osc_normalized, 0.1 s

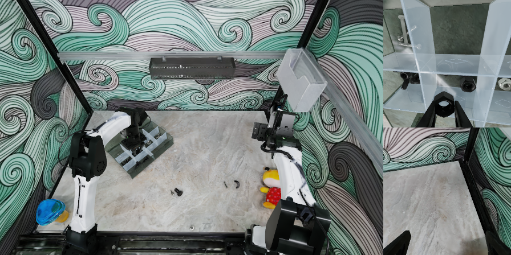R 400 -400 245, 76 -15 -64, -20 -98 0, 92. L 407 207 65, -11 9 -99, 73 -67 -14, 23. Camera -109 -85 866, 64 1 -76, 1 -100 -1

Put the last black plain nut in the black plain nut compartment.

[0.000, 0.000, 0.000, 0.000, 0.000, 0.000, -1.00, 0.001, 0.002, 0.000, 0.000, 0.000, 0.000, 1.00]
